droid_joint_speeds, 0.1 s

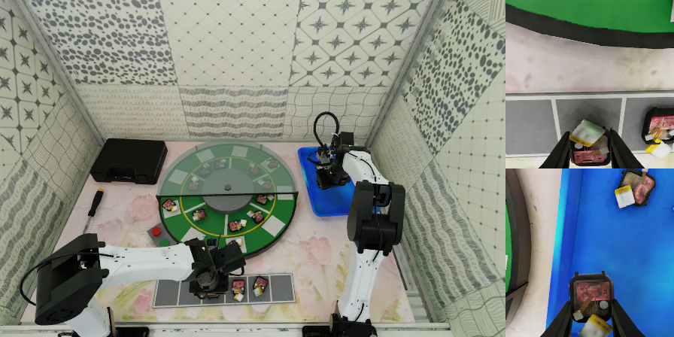R joints -6 120 97 -49 -9 -20, 473 -333 72, 29 11 -95, 26 -96 -3, 36. L joints -66 98 58 -46 -5 -67, 135 42 27, 8 -2 -100, 3 -100 2, 37. Camera -110 -61 874, 63 -1 -77, -1 -100 1

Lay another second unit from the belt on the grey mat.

[0.20, -0.22, -0.30, 0.10, 0.03, 0.05, 0.79, 0.01, 0.02, -0.02, 0.05, 0.01, 0.01, 0.45]
